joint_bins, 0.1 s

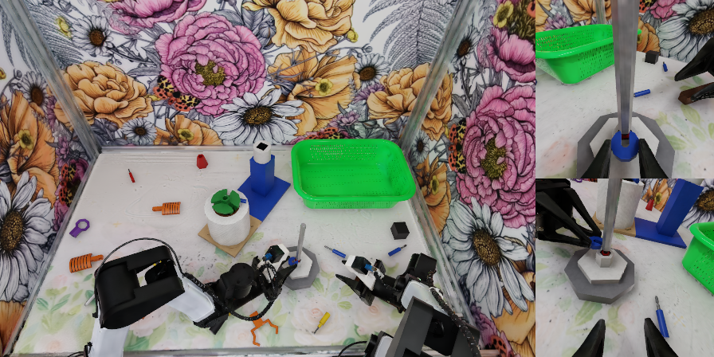R joints -32 69 18 -23 -68 -87, 220 -257 75, 57 74 -36, 82 -52 24, 36. L joints -63 116 40 64 -9 -2, 242 -117 75, 57 -79 -21, -81 -59 1, 25. Camera -145 -50 876, 65 -1 -76, -2 -100 0

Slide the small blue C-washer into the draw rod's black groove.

128 128 128 128 128 128 101 128 128 128 128 128 128 0
